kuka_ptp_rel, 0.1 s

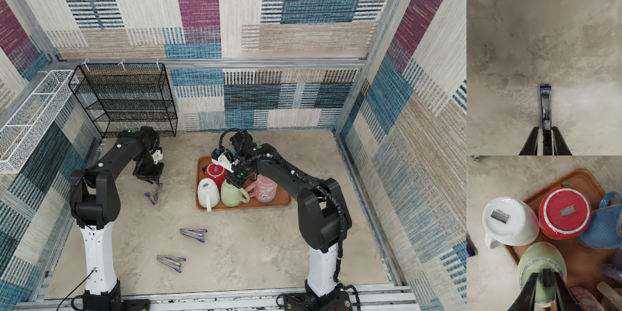R joints 28 109 89 -44 -13 -27, 390 -56 125, 26 40 -88, 84 -54 1, 20. L joints -7 129 111 -72 0 1, 434 246 62, 0 -1 -100, -16 -99 1, 16. Camera -123 -58 883, 64 -1 -77, -3 -100 -2

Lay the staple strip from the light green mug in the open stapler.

R: PTP_REL {A1 0.06, A2 0.30, A3 -0.14, A4 0.06, A5 0.13, A6 -0.02}
L: PTP_REL {A1 0.00, A2 -0.05, A3 0.07, A4 -0.06, A5 0.00, A6 0.00}
L: GRIP(15.4)
